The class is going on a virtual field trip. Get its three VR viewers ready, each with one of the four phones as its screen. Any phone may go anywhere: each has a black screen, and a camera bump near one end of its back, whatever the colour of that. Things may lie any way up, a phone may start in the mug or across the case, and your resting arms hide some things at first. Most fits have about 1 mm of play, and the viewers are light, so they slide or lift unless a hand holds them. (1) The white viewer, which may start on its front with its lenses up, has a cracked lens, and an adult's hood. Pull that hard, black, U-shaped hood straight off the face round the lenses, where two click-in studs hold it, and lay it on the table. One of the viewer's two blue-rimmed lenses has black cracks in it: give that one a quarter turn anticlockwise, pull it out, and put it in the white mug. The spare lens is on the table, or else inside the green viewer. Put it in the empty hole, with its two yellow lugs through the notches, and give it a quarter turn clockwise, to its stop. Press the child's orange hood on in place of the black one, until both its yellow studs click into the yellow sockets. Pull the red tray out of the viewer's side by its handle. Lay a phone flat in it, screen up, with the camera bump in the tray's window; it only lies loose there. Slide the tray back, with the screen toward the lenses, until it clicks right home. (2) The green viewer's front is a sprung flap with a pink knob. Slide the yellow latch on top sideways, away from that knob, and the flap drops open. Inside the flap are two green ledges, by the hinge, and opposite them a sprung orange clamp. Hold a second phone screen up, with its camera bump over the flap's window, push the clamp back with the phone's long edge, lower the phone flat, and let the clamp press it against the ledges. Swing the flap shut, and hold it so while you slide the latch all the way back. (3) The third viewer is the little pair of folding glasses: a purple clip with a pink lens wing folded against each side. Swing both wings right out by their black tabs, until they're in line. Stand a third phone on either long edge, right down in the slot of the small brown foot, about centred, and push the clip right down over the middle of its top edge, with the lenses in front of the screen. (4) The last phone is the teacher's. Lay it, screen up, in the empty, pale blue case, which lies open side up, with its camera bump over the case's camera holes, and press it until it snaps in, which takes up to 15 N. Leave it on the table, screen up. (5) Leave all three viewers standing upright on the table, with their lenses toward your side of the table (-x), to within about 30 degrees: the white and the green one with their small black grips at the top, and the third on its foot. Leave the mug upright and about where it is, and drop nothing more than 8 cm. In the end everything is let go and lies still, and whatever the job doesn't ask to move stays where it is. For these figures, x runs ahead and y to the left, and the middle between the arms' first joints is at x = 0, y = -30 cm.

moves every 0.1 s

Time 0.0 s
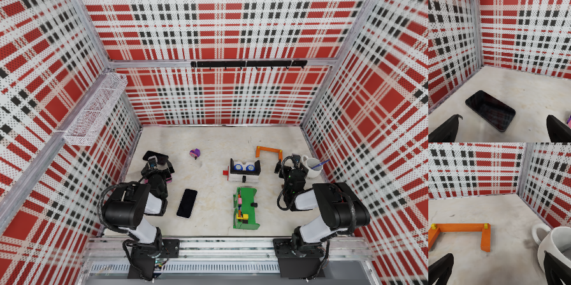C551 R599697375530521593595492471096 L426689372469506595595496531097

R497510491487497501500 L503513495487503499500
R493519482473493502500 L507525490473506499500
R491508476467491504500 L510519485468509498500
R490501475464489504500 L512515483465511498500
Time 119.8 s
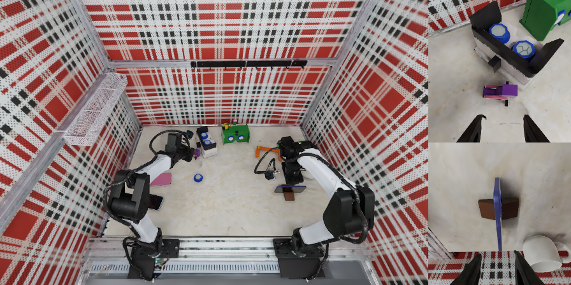C551 R590692344526597501500498600034 L467696394531569565590501456047

R497495500 L509519498493507500500
R498497500 L512512496496506499500
R499498500 L510506498498505499500
R499498500 L510504499499504499500
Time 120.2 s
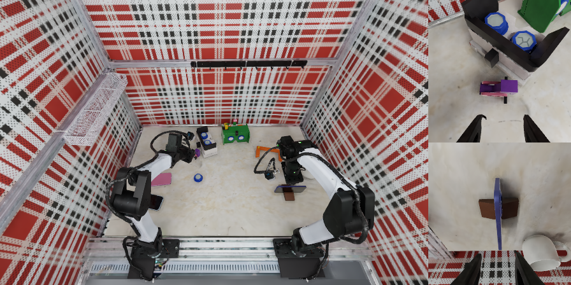C551 R590691344526597501500498600034 L467699393532571562589500454047

L509504499499504499500
L509505499499504499500
L508504500499503499500
L505503500
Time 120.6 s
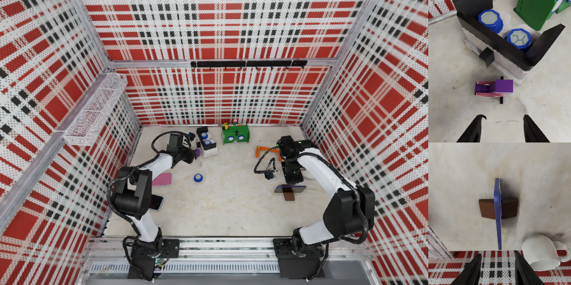C551 R590691344526597502500498600034 L469701392534572560588499452047

L503500501
L501498501
L500498502
hold
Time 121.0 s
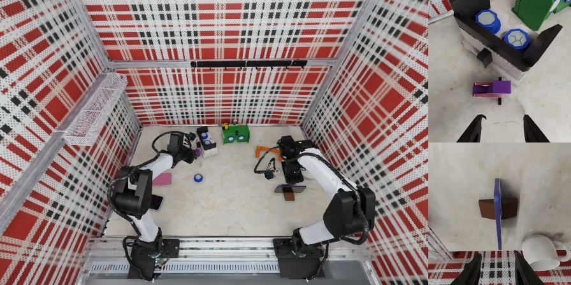C551 R589691344526597502500498600034 L470700393535572560587498451047

hold
hold
hold
L502504505
L504508510501500501500
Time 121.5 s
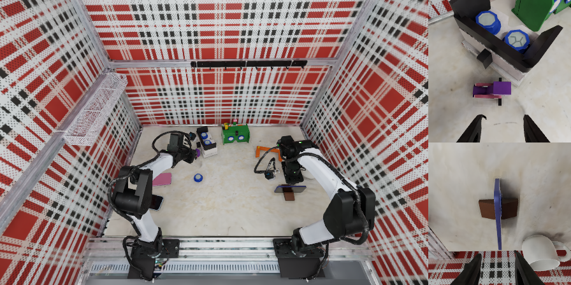C551 R589691344526597502500498600034 L470701393535572560587498451047

L507512515
L508513517
L508512518503500500500
L508511519504500500500
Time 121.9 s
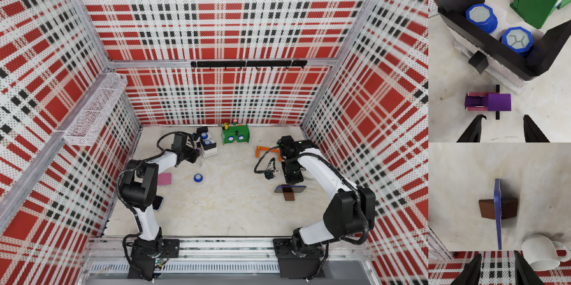C551 R589691344526597502500498600034 L473707397536573558586498450047

L506507516503500500500
L505504512
L502499508
L501497505
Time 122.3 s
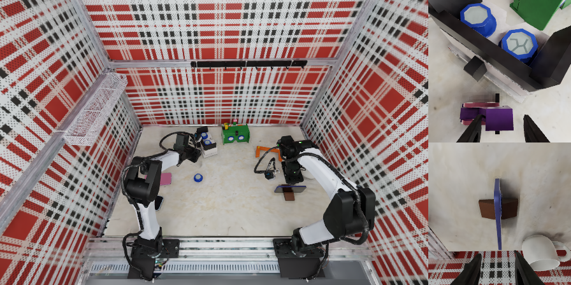C551 R589691344525597502500498600034 L475709400536572559586498449047

L500497504
L500498504
L499498503
L499499503
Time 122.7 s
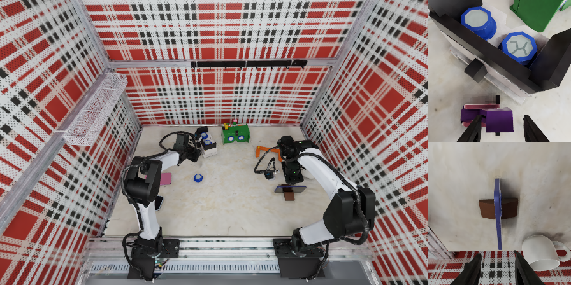C551 R589691344525597502500498600034 L475709400537572559586498449047

L499500502
L499500502
hold
hold
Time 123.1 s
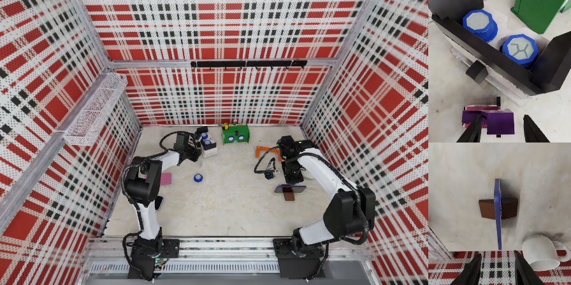C551 R589691344525597502500498600034 L475709401536571560586499449047

hold
hold
hold
L500500500500500500465
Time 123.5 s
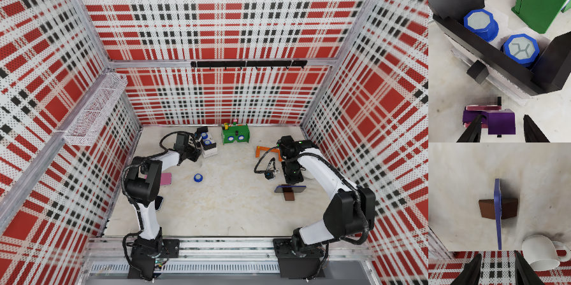C551 R589691344525597502500498600034 L475709401536571560586500449039

L500500500500500500465
L500500500500500500482
L500501499500500500488
L500500499500500500488
L500501499500500500488
L502489493498503500490
L505477486496507500490
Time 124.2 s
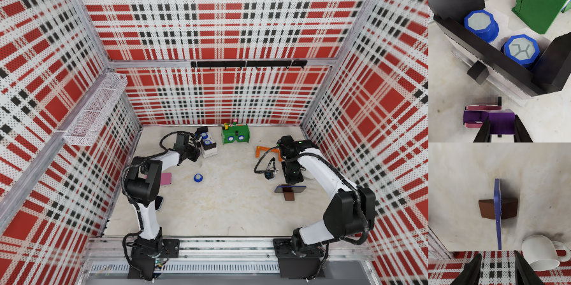C551 R589691344525597502500498600034 L475708401536572560586500449025

L517469465496520500490
L528461446498532499490
L536459432501541498490
L539465424502545497490
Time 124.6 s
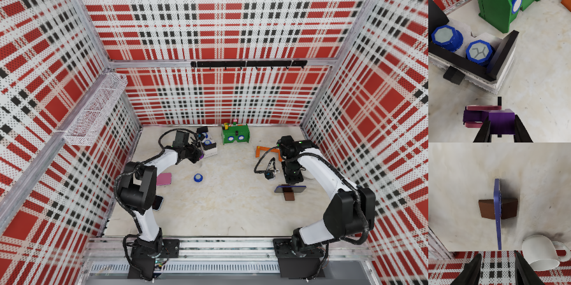C551 R589691344525597502500498600034 L482699390549572548570500429025

L538480419500546498490
L536490416498546499490
L535492417498546499490
L534489418499546498490
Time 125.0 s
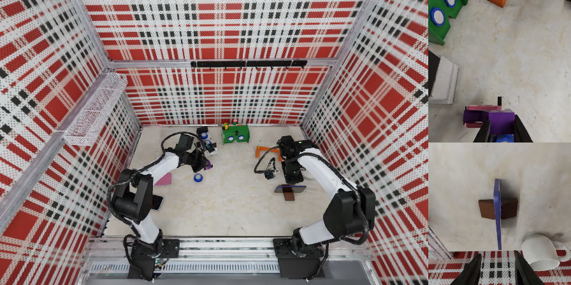C551 R589691344525597502500498600034 L493696369564573524534500406025

L533491419499545497490
L531493418498545497490
L531495419498544497490
L530495420498544497490
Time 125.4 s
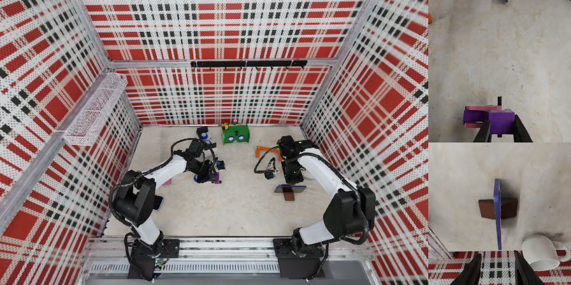C551 R589691344525597502500498600034 L504697348567574494491501400025

L530496423497544496490
L529500425496543496490
L528511429495540497490
L527518432495537498490
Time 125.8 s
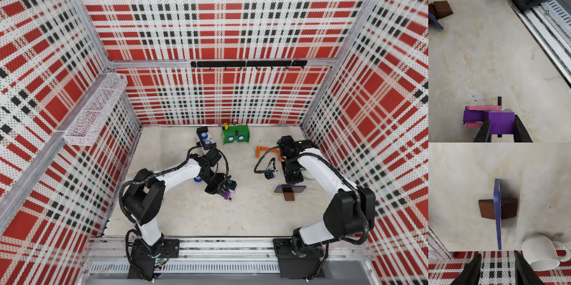C551 R589691344525597502500498600034 L516700328559574468450503414025

L517521452495525498490
L508522471494513498490
L499514484493505498490
L493511487492502499490
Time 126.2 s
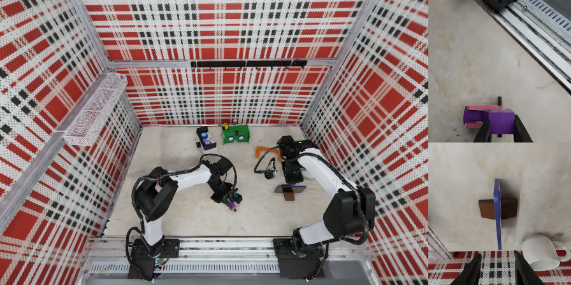C551 R589691344525597502500498600034 L521707321553575460437504423025

L492506486491501500490
L492502486491501500490
L492500487492501500490
L492500486491501500490
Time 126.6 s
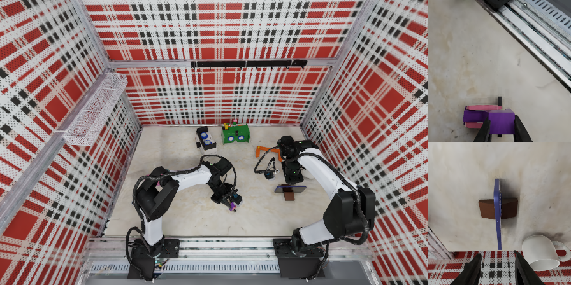C551 R589691344525597502500498600034 L521708321553575460436504423025

L492500486491501500490
L492500486491501500490
L493499488492501500490
L494499491494500501490
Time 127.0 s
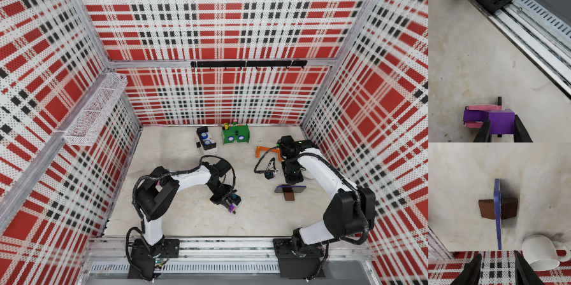C551 R589691344525597502500498600034 L520708319554572456436501423025

L496499494496500501490
L497500496
L499499498
hold
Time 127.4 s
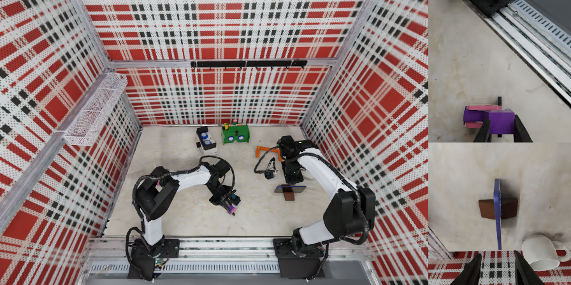C551 R589691344525597502500498600034 L519708317553571454436498423025

hold
hold
hold
L500500501501500500531
L500500501500500500531
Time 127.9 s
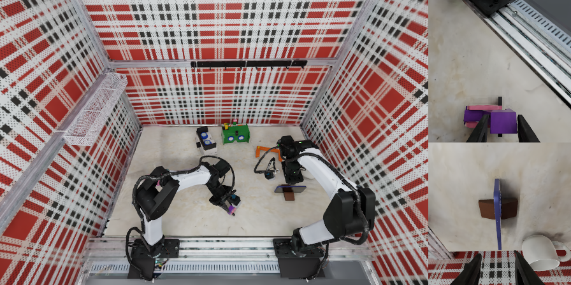C551 R589691344525597502500498600034 L519708317553571454436498423044

L500500501500500500521
hold
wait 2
R480502493498493506508 L492486500499501501500
R459503485495486512508 L483472500498502502500
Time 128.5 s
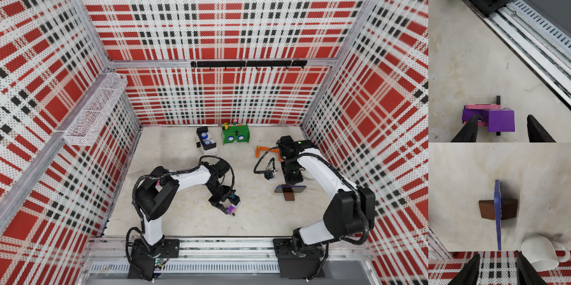C551 R587691343524597502497498600039 L517707317552571453436496424055

R437503477492478516505 L463460499499504502500
R425503472490474519500 L447452498501505500500
R420503471490472519500 L435452495502505499500
R418502472490471520500 L431457493502504499500
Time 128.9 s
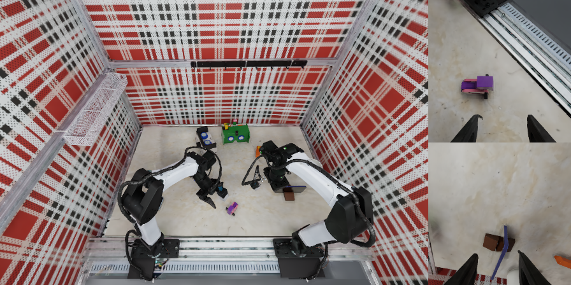C551 R564691336507600500469502595042 L503695320553571454436497423055

R419501472490471519500 L448471495501502500500
R418501474490471519500 L464481497501501500500
R417501476490471519500 L481491495
R417500476490471520500 L490495494501503502500
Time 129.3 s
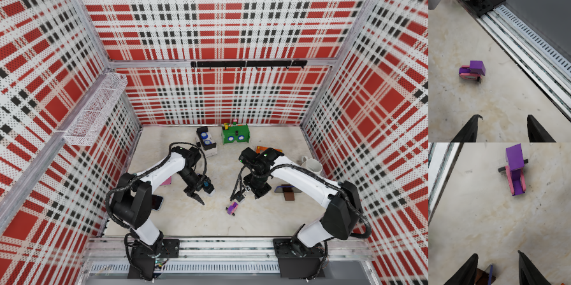C551 R540692327493599491440503580042 L493690321555570454437499422055

R423504478492474518500 L494496494501503502500
R430508479493477516500 L495496496
R455512485495485510500 L495496497
R475513492496493505500 L496496497
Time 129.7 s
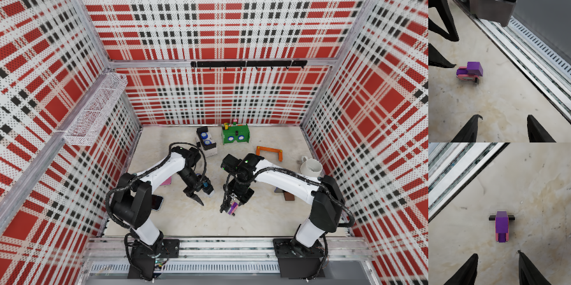C551 R522695320484597483423499564042 L492689320554570453436498423055

R489508498498498503500 L496497498
R494506498 L497497499
R496506498 L498498500
R497506498497499500500
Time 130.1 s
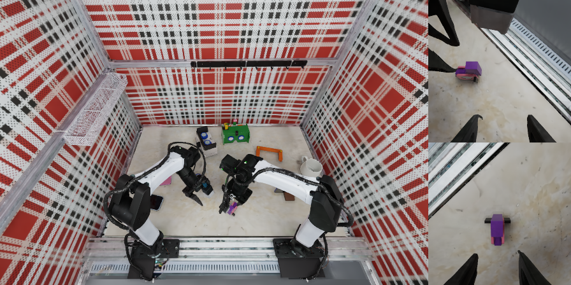C551 R521695321483597484423497564042 L491688320553571454436498423055

R498505497497499500500
R498505497497499500500
R498505498497499500500
R498504498
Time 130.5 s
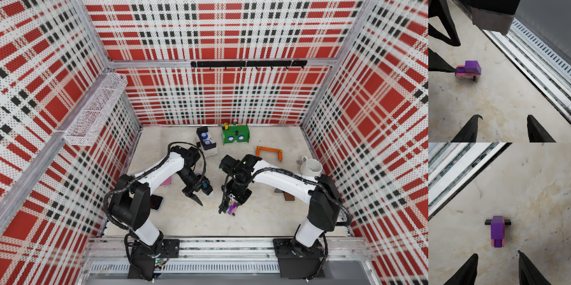C551 R520696320483597482423499563042 L491688320553571454436498424055

R499502499
hold
hold
hold
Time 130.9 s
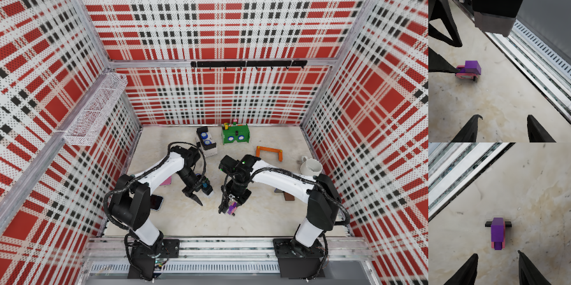C551 R520697320483597481422499563042 L491688320553571454436498424055

hold
R498503500501501501500
R496506500
R496511499
R495513498
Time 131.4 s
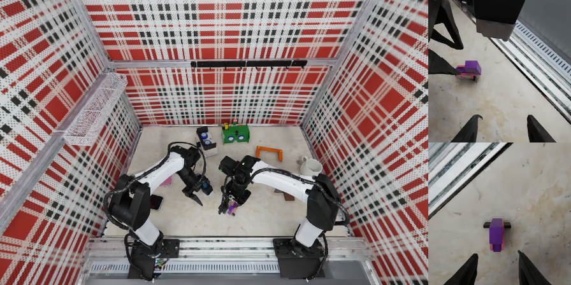C551 R520699320482597481422498563042 L491688320553571454436498424055

R495515496
R494516496
R494517496
R494517496
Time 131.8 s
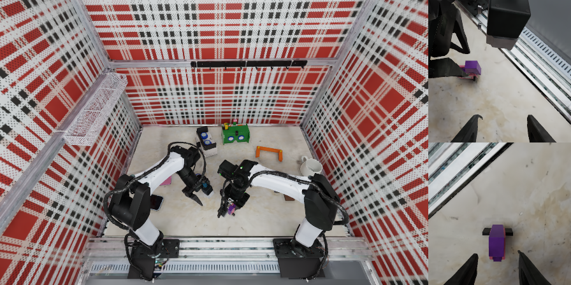C551 R519704318483597481422498562042 L491688320553571454436498424055

R495516496
R495515496
R497512496500502500500
R498510496500501499500
